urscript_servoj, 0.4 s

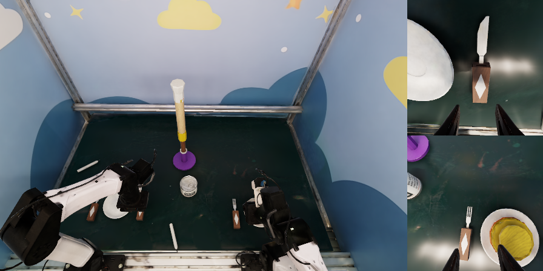R joints 16 27 27 -51 -2 11, 174 -247 117, 59 21 -78, 15 -98 -15, 45. L joints -31 85 51 -57 1 -32, 187 185 56, -5 2 -100, 0 -100 -2, 46. Camera -125 -53 885, 64 -2 -77, -1 -100 2
servoj([0.2754, 0.4763, 0.4720, -0.8874, -0.0409, 0.1882]) # right
rq_move(139) # right
servoj([-0.5456, 1.4897, 0.8816, -1.0025, 0.0111, -0.5632]) # left
rq_move(138) # left

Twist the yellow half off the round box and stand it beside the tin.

servoj([-0.4337, 0.4444, 0.4476, -0.9935, -0.7180, -0.6684]) # right
rq_move(137) # right
servoj([-0.5458, 1.4531, 0.9369, -1.0535, 0.0097, -0.5637]) # left
rq_move(136) # left
